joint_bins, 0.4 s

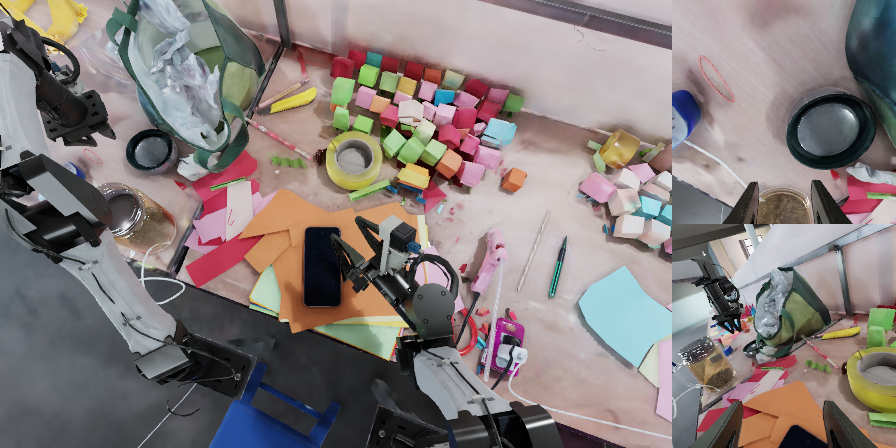R joints 28 95 22 72 -31 20, 300 31 173, 51 86 -1, 81 -48 -35, 59. L joints 46 140 138 -87 1 0, 334 566 109, 2 0 -100, 71 -71 1, 37. Camera 144 1 768, 26 9 -96, 34 -94 0

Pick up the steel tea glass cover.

128 128 128 128 128 128 166 130 127 127 129 129 130 99
